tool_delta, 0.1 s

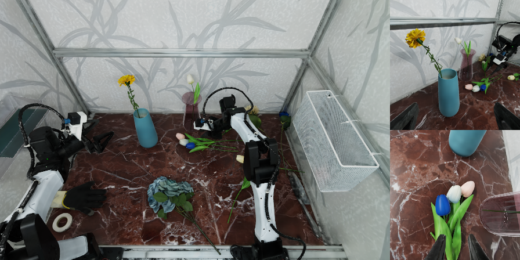R 38 774 619, -69 70 16, -6 -28 96, 25. L -344 586 494, 64 10 76, 76 -2 -65, 94. Camera 885, 0 77 64, 100 0 0

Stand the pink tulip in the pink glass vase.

R478487502508490500499 L500500500500500500501
